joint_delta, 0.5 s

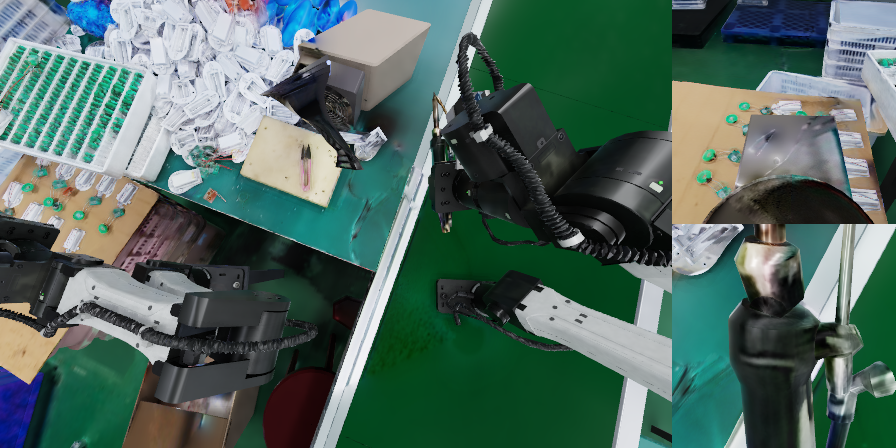R joints 45 65 57 -61 15 33, 202 -165 161, 43 7 -90, 17 -99 0, 32. L joints 81 27 11 1 9 1, 68 571 166, 30 92 -25, 95 -31 2, 56. Camera 51 0 552, 17 3 -99, 5 -100 -2

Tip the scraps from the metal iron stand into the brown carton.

R500500500500500500468 L227507534485262450459
